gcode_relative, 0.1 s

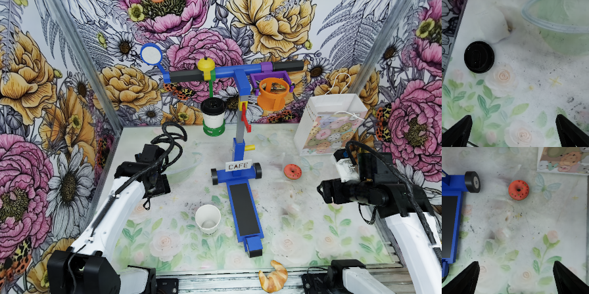R 234 -291 236, 56 9 -82, 15 -99 -1, 81. L 276 317 161, 31 29 -91, 36 -92 -16, 93. Camera -109 72 860, 64 -2 -77, -3 -100 0

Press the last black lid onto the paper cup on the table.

T1 G91 G1 X0.0 Y0.0 Z0.0 A0.0 B0.0 C0.0 S81.7
T2 G91 G1 X5.6 Y13.8 Z-5.3 A-1.0 B1.9 C1.4 S94.2
